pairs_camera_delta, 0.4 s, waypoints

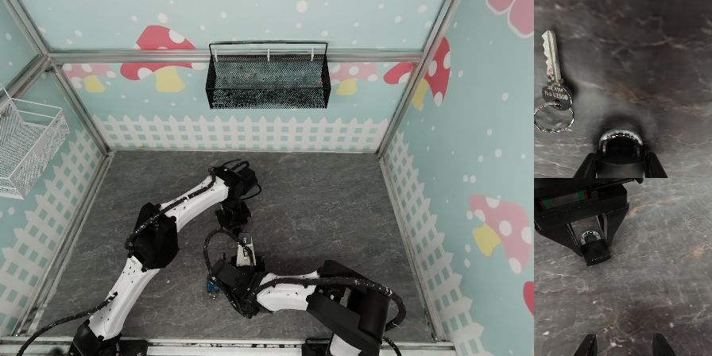R -59 238 872, -4 -24 97, 100 -3 3, 39. L -106 172 979, 2 70 71, 91 -32 28, 31. Camera 893, 1 -62 -78

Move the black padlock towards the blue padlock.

R: position x=+0 y=+0 z=+0 grip=+1 | L: position x=-70 y=-24 z=-32 rotation rx=+1.8 ry=-4.9 rz=-7.0 grip=-5
